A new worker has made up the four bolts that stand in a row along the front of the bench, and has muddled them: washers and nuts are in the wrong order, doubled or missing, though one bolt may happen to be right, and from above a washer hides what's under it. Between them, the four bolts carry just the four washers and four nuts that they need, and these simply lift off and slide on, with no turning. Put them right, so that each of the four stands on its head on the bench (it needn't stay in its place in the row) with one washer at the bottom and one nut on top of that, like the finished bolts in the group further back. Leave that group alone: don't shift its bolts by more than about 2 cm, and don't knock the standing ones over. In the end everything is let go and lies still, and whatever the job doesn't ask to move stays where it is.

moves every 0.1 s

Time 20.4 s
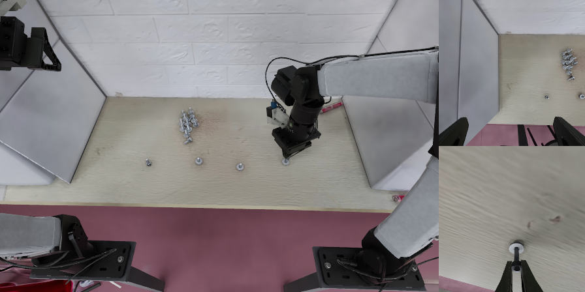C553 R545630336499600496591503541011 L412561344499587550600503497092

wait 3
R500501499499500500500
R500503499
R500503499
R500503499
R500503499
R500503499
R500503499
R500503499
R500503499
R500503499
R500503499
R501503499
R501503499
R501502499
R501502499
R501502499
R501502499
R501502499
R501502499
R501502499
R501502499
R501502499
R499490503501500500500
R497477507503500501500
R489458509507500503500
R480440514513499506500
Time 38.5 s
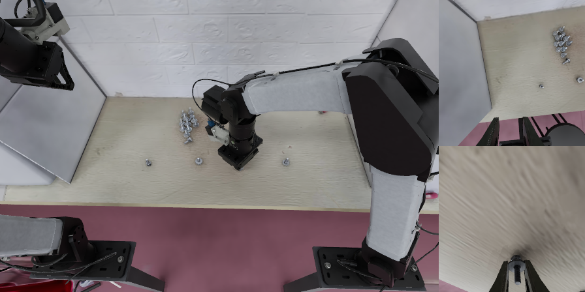C553 R512635332503600498570499572018 L422573343505592538598503481026

R498478502504500504500 L517530494493513505500
R498473502505500505500 L518533495492515506500
R497473502505500505500 L517530495493514506500
R502463504504503505500 L515530496493513505500
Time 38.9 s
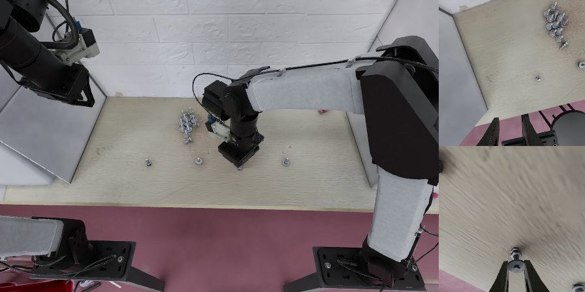C553 R511631332501600500570499572018 L428581341506595531595505468026

R507455506504507504500 L514532496492513505500
R506445511505510506500 L515535496491513505500
R500450516507509508500 L510526497493510504500
R510455516507511507500 L510527496493511505500
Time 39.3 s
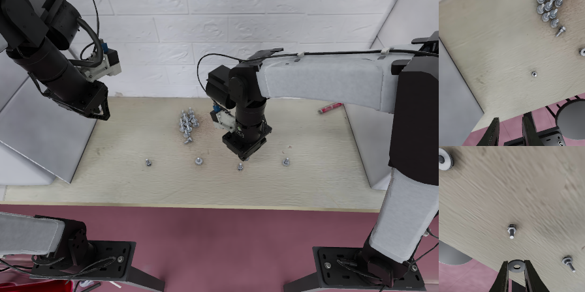C553 R515621331502600500574499567018 L433591340506597522589504456026

R522460512504512505500 L512530497493512505500
R529459510503514504500 L515536495491514505500
R532458511504514505500 L515538495490514505500
R532460510505514505500 L515537494490515505500
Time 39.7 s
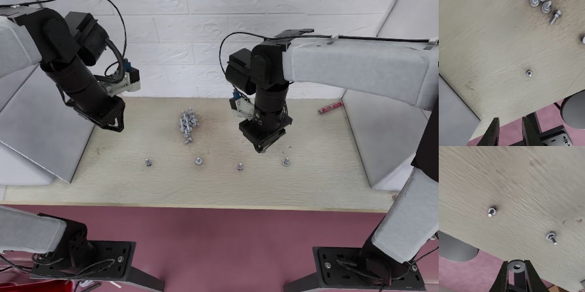C553 R525613332503600498583499556018 L438601339505599513583503444026

R533462510505513505500 L515537494490515505500
R535465508504513504500 L516536494491515506500
R537467507503513503500 L516536494491515506500
R538468507504513503500 L516536493491515505500
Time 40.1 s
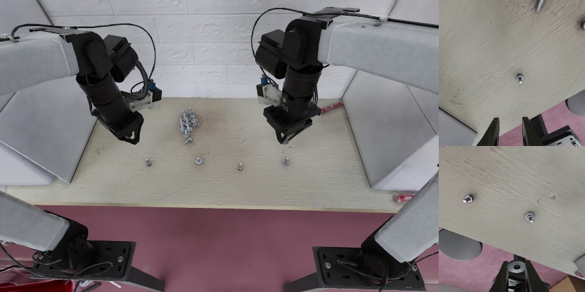C553 R538606333504600496590498544018 L444612338502600503573500432026

R538469508505512504500 L509530494493511504500
R538469508505512503500 L503523495496507503500
R539469506505511503500 L500517497498504502500
R536471507505510503500 L499516496498503502500
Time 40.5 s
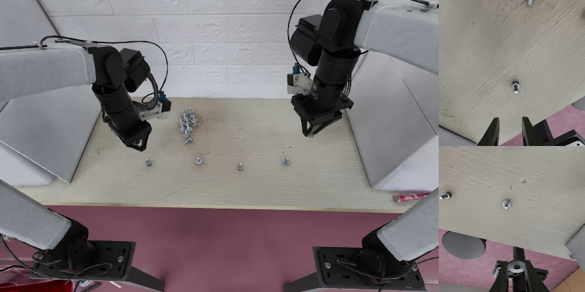C553 R552600333503600494596498529018 L446618338501600500569499428026

R532473507505508502500 L499517496498502502500
R526475506506506502500 L499516495498502502500
R522478505506504502500 L499513495498502502500
R519479505506503502500 L499512495498502502500
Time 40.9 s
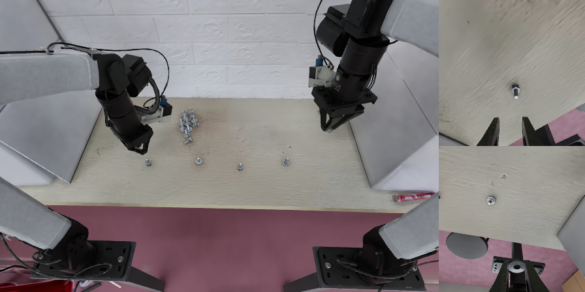C553 R560597333503600493598499520018 L446621338501600500569499428026

R515480505506502502500 L499510496498502502500
R510483504506501502500 L499512496498502502500
R506484504506500502500 L499514496
R503485503506499502500 L499515496498502502500
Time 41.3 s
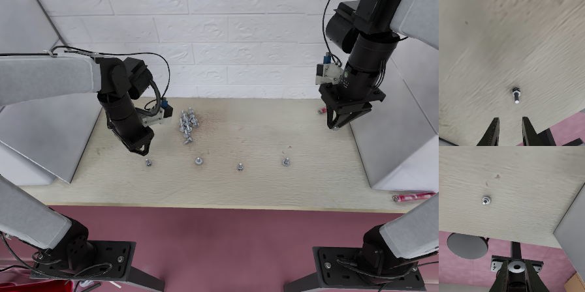C553 R563596334503600493598499518018 L446623338501600500569499428026

R502485503506499502500 L499515495498502502500
R502485503506499501500 L499515495498502502500
R502485503506500501500 L498513495498502502500
R502485503506500502500 L498510495498502502500
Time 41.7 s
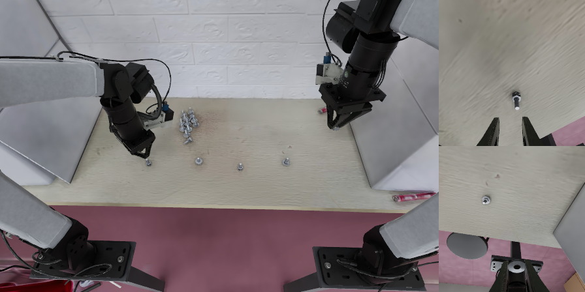C553 R563596334503600493598499518018 L446626338501600500569499428026

R503485504506500502500 L499508496498502502500
R502485504506499502500 L499507496
R502485504506500502500 L499506496
R502486503506500502500 L499506496
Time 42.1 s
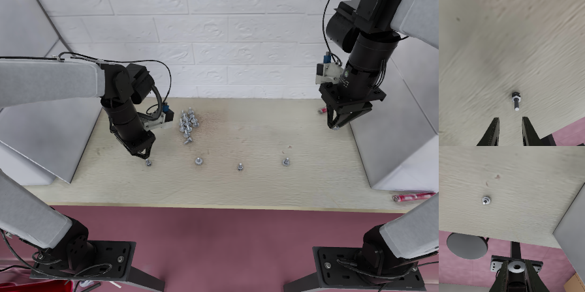C553 R563596334503600493598499519018 L446626338501600499569499428026

R502486503506500502500 L499506496
R502486503506500502500 L499506496
R502486503506500502500 L499506496
R502486503506500502500 L499506496
R502488503505500501500 L499504497
R501492502503499501500 L499502498
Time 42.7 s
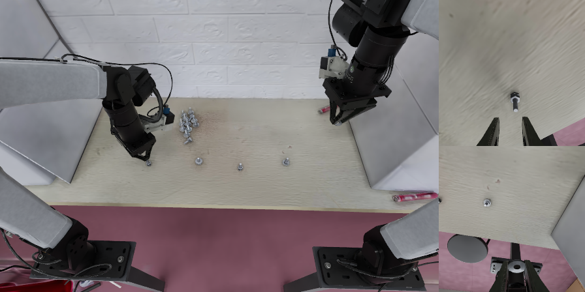C553 R563593335502600498598499518018 L446627337500600498568499427026

R501497500
hold
hold
hold
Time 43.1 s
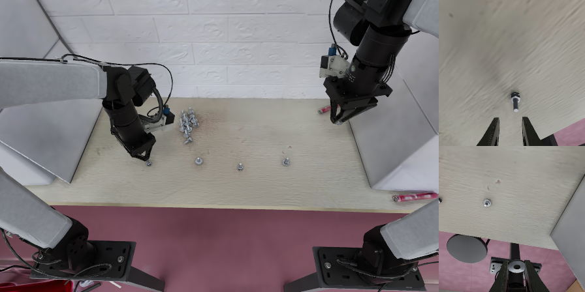C553 R564592335502600498598499519018 L446627337499600498568499427026

L502507499
L503511499
L503513499500501500500
L503511499
